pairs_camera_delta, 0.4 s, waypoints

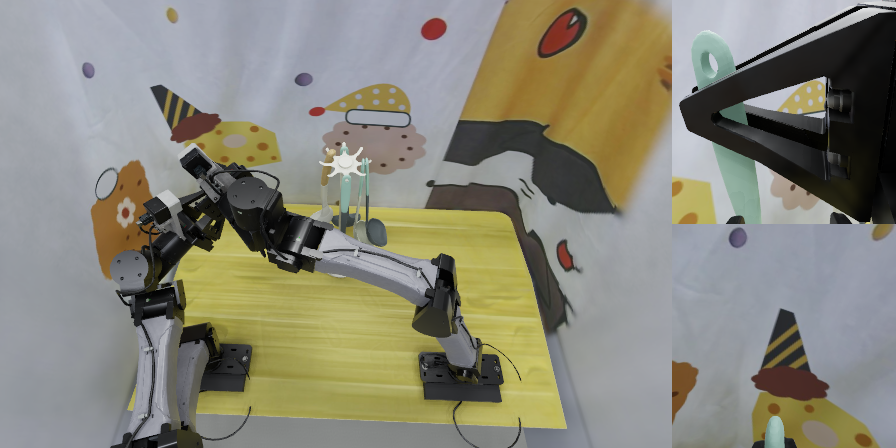R -233 -107 620, -62 -68 38, 76 -65 7, 8. L -225 -50 653, 65 -74 13, 74 60 -29, 41. Camera 926, 1 -54 -84

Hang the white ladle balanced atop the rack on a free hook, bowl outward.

R: position x=+32 y=-4 z=-9 rotation rx=-7.0 ry=-4.3 rz=+4.6 grip=-8 | L: position x=+6 y=-10 z=-14 rotation rx=+0.8 ry=+2.4 rz=+1.3 grip=-1
